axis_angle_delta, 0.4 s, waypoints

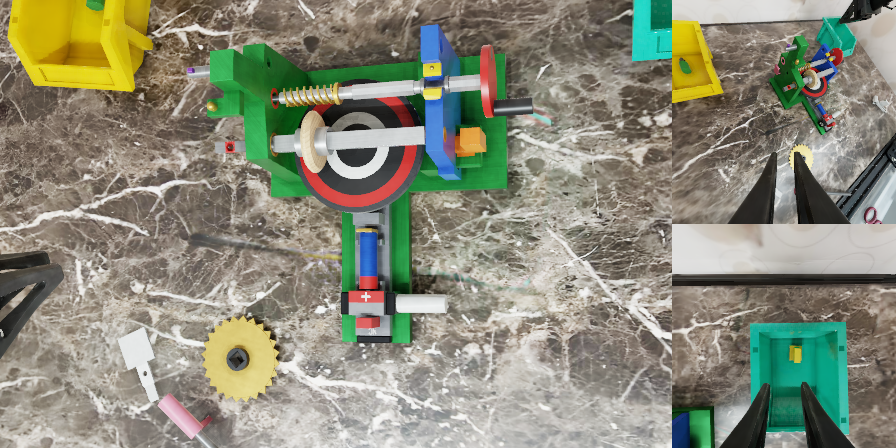R 586 -261 116, 46 0 -89, 0 -100 0, 33. L 295 216 202, 50 -51 -71, -47 -84 27, 18. Camera 299 -189 692, 7 32 -95, 3 -95 -32

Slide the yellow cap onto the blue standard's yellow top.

right position: 0.5 -1.5 -2.7; rotation: 0.05 0.19 -0.98 7.4; gripper: 3.4
left position: 0.0 0.0 0.0; rotation: 0.60 0.44 0.67 0.1; gripper: 1.8
